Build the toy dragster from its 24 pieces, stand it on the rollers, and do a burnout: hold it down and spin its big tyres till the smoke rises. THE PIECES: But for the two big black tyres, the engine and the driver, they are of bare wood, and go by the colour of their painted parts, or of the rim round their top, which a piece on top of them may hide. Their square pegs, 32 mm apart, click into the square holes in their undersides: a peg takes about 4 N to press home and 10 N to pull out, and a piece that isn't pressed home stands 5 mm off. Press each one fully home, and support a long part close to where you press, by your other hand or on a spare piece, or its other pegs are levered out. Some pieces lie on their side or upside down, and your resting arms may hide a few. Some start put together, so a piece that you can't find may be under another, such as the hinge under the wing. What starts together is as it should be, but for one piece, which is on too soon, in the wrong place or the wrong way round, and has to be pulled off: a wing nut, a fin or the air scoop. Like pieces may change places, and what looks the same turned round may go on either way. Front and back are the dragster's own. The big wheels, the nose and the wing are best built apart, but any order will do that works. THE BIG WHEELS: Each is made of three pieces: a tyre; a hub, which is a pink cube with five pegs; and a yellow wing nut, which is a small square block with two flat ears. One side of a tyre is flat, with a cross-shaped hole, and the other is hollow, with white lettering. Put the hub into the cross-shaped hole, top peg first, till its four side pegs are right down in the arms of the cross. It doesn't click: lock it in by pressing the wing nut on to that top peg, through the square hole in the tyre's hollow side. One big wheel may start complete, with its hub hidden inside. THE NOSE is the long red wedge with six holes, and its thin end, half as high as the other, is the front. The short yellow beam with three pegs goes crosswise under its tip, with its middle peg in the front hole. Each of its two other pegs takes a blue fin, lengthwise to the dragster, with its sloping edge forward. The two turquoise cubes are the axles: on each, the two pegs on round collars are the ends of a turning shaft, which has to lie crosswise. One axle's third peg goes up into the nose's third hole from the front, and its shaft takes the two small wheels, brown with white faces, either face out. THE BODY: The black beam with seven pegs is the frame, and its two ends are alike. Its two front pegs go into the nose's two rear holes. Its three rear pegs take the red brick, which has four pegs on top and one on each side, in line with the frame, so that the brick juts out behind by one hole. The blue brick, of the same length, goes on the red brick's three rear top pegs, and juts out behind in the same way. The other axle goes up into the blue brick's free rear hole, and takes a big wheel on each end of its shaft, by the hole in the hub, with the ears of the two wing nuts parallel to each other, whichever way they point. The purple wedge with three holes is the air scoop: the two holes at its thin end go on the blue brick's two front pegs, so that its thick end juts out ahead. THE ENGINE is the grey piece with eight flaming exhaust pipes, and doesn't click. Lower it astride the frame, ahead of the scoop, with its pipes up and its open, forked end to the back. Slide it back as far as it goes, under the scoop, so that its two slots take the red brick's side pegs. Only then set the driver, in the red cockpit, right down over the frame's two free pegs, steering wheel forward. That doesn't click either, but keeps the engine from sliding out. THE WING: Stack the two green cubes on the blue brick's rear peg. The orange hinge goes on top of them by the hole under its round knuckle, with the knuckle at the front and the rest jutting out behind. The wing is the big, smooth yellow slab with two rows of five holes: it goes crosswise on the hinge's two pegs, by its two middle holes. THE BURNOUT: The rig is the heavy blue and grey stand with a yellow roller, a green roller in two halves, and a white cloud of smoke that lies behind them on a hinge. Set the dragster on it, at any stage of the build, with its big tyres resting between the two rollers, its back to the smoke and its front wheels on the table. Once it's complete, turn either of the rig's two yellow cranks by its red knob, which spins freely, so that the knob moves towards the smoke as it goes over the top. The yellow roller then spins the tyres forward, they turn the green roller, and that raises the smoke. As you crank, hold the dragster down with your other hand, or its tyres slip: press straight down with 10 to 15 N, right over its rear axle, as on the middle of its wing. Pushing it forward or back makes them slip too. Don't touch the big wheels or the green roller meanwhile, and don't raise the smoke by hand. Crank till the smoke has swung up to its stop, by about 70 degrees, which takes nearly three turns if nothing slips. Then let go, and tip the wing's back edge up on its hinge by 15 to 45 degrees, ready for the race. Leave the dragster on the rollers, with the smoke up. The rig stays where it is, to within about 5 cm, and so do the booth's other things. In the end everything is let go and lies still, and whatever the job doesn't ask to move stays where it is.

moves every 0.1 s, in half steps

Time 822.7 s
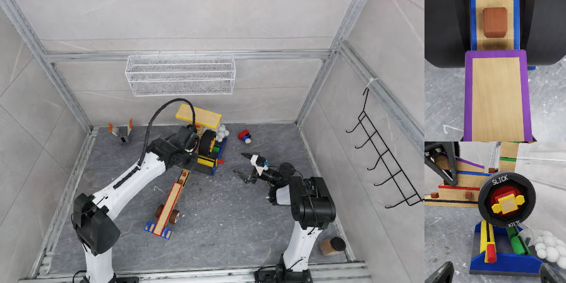C552 R529691369410496542542479588079 L481683366513586549595503469031

L508468552524484499490
L504470546524484499490
L502468544522486501490
L500470538522488501490
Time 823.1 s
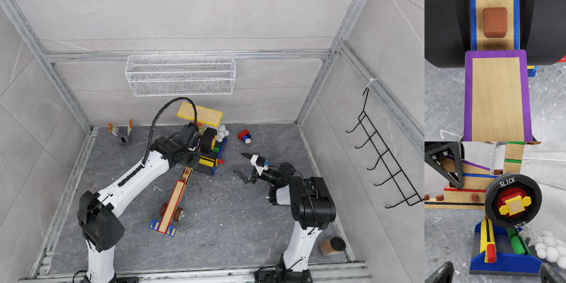C552 R529691369410496542542479588079 L482684369513586550596503471031

L498470536520488501490
L495472530520490501490
L495472530518490501490
L495474528518490501490
L495474528518492501490
L495474526518492501490
L495476526516492501490
L495476526516492501490
L495478524516494501490
L497478524516494501490
L497480524514494501490
L497480522514494501490
L497480522514494501490
L497482522514494501490
L497482520512494501490
L497482520512496501490
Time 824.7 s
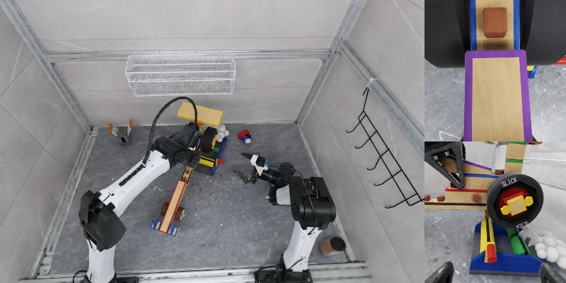C552 R529691369410496542542479588079 L483684369513586550596502471031

L497484520512496501490
L497482520512496501490
L497482522514494501490
L495482522514494503490
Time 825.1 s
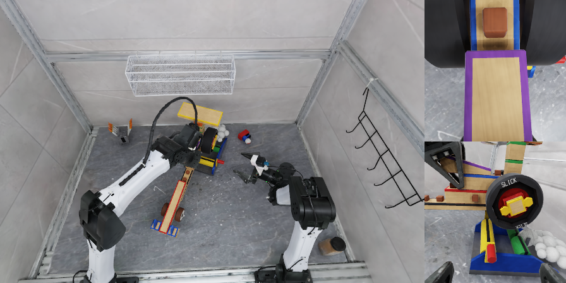C552 R529691369410496542542479588079 L483684369513586549596502471031

L495482522514494503490
L495482522514494503490
L495482522514494503490
L495482522514494503490
L495482522514494503490
L497482522512494501490
L499484520512496499490
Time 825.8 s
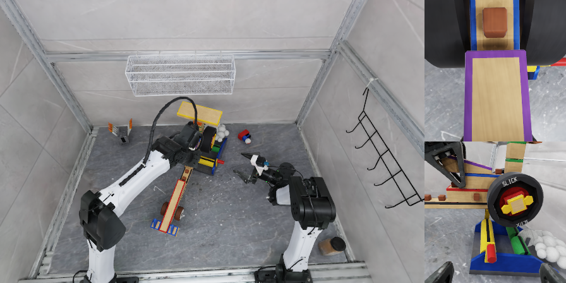C552 R529691369410496542542479588079 L482683370511585551596504472031

L501486516508498498490
L501488512506498498490
L502490508
L502492508
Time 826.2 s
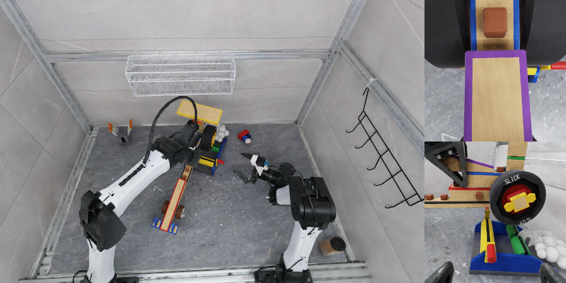C552 R529691369410496542542479588079 L482683370511584553596504473031

L500492508
L502492508
L502492508
L502492506
L500492506
L500494506
L500494506
L500494506
L500492506
L500492506
L500494506
L506506504502502496490
L510520504502504494490
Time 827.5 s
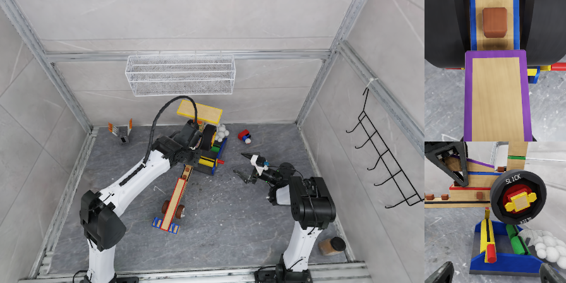C552 R529691369410496542542479588079 L483683371511584553596504473031

L514532503502506492490
L514540499498508492490
L510524494498508492490
L512510497502508490490
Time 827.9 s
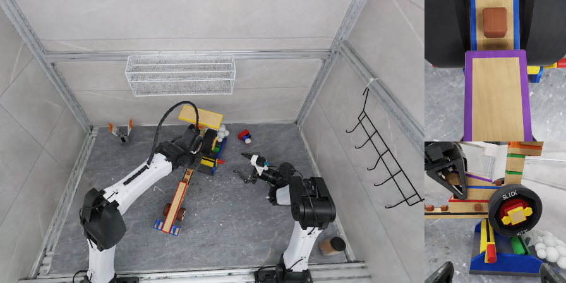C552 R529691369410496542542479588079 L483690371512585552596503472031

L512504501504508490490
L510502498504506490490
L508500496502506492490
L508498496504506492490
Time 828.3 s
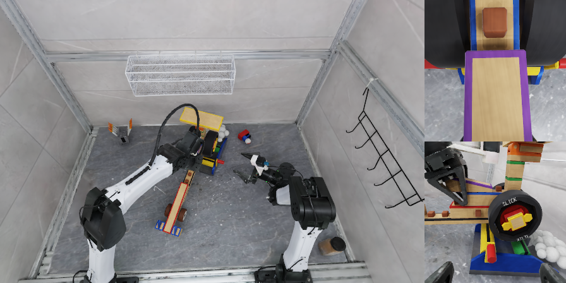C552 R529691369410496542542479588079 L484693371514584552596503471031

L506496496504506492490
L504498494502506492490
L504496494502506492490
L504490494504506492490
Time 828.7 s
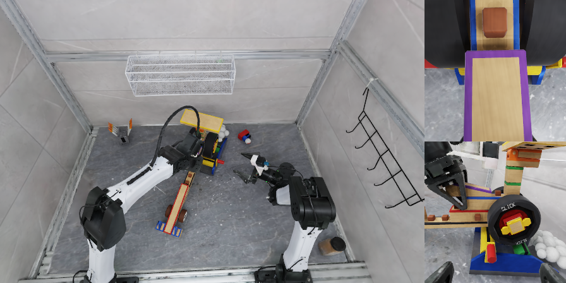C552 R529691369410496542542479588079 L484696371514584552596502471031

L504484494504504492490
L504480494504504492490
L504476494504504492490
L502476496504504492490
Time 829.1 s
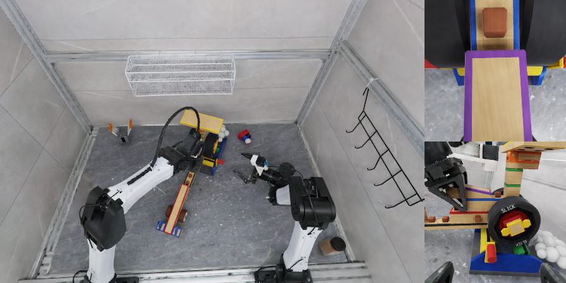C552 R529691369410496542542479588079 L484696371514584552596502471031

L502478494502504494490
L502478494502504494490
L502478494502504494490
L502478494502504494490
L502478494502504494490
L502478494502504494490
L500478494504504494490
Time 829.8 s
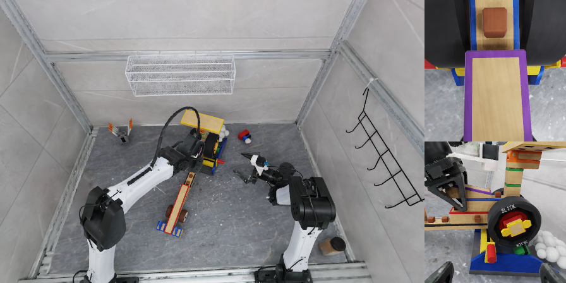C552 R529691369410496542542479588079 L485696371516584552595501470031

L500480496504502496490
L500482496
L500486498
L498488498
L498488498
L500488498
L498488498
L498488498
L498488500
L498488498
L498488498
L500488498
L500494498
L500500498
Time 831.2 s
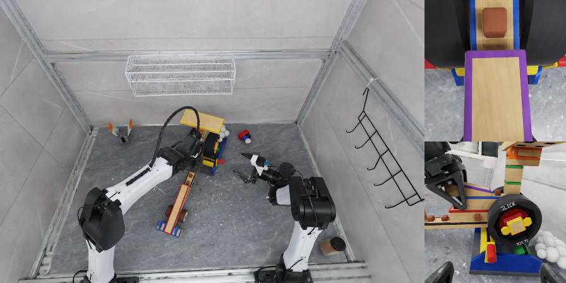C552 R529691369410496542542479588079 L485695371516584552595501469031

L500504498
L500508498506500498490
L502504498506502498490
L504502500508500496490
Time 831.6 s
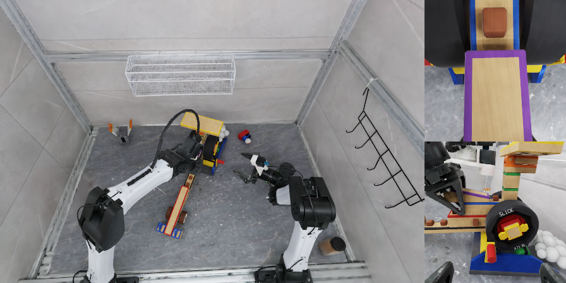C552 R529691369410496542542479588079 L485699370516584552595501469031

L504496500508500496490
L502498498506500498490
L502500498
L502504500
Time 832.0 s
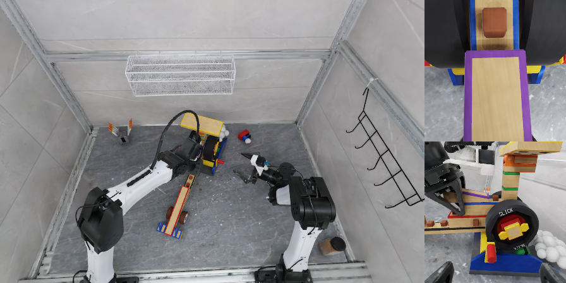C552 R529691369410496542542479588079 L485699370517583553595500469031

L502506500
L502510500
L502510500
L502510500
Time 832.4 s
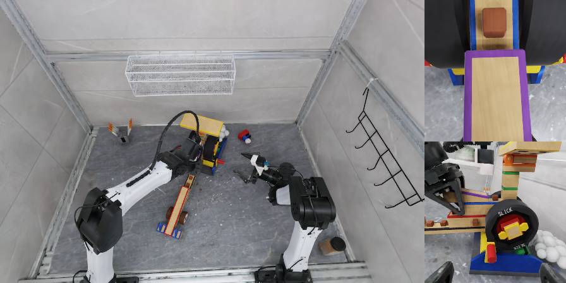C552 R529691369410496542542479588079 L485699370517583553595500469031

L504510502
L504510502
L502508502
L502508502
L502508502
L504508500
L502508500
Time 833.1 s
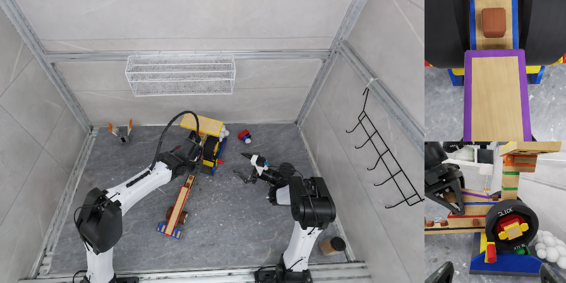C552 R529691369410496542542479588079 L485699370518582554595500468031

L502508500
L502508502
L502508502
L502508500
L498520496498500504490
L494528490496502506490
L493532488494502506490
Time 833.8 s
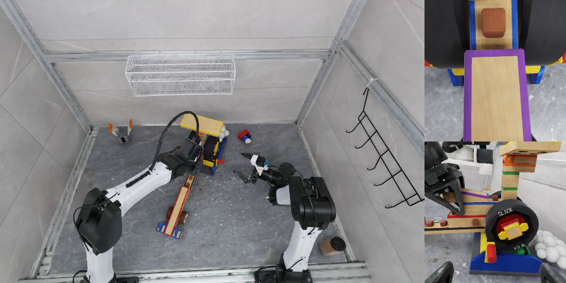C552 R529691369410496542542479588079 L485699370518582554595500468031

L493532488494500506490
L492532490494500506490
L492532490492500506490
L493532488492500508490
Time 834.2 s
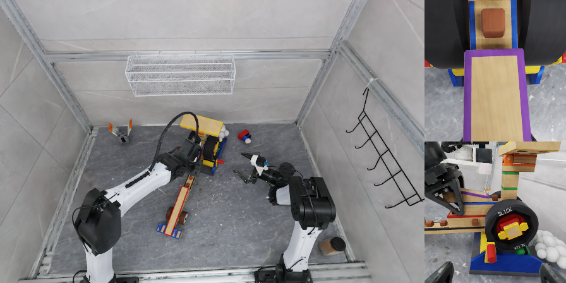C552 R529691369410496542542479588079 L485699370518582555595500468031

L493532488492500508490
L492532490492500508490
L492532490492500508490
L492532490492500508490
L493532488492500508490
L492532490492500508490
L492530490492500508490
L492530490492500506490
L492530490492500506490
L492530490492500508490
L493530488492500508490
L492530490492500506490
L492530490492500508490
L493530488492500508490
L493530488492500508490
L492530490492500506490
L492530490492500506490
L492530490492500508490
L494526492494500506524
L496522494496500504524
L498516496498500504520
L491528486490500508500
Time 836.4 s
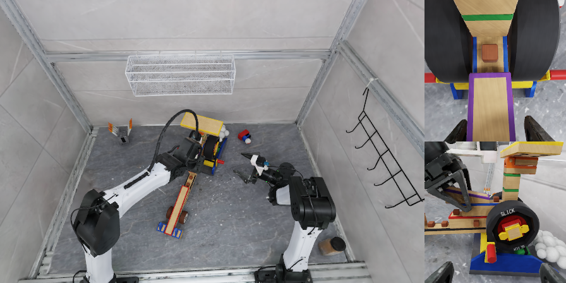C552 R529691369410496542542479588079 L487693374522575562595498468053

L485542477483500511500
L483548475481500513500
L481552473479502513500
L481554471477502513500
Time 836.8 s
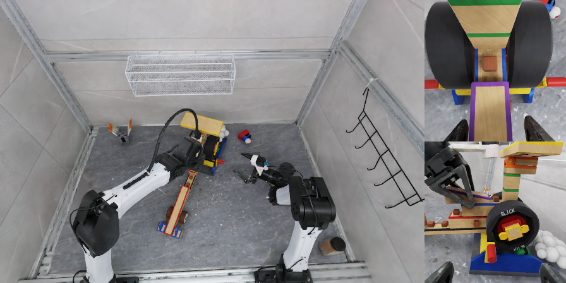C552 R529691369410496542542479588079 L488691375523573564595498469053

L481556469477502515500
L479560469475502515500
L479562469475502515500
L479562467475502515500
L479562467475502515500
L479562467475502515500
L479562467475502515500
L479564467475502517500
L479564467475502517500
L479562467475502515500
L479564467475502515500
L500500500500500500500
hold
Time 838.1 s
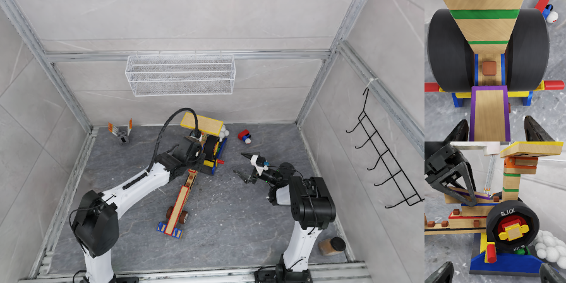C552 R529691369410496542542479588079 L488689376524571567595497469053

L498504498
L492522490492500506500
L491536484486500509500
L489544481483502511500
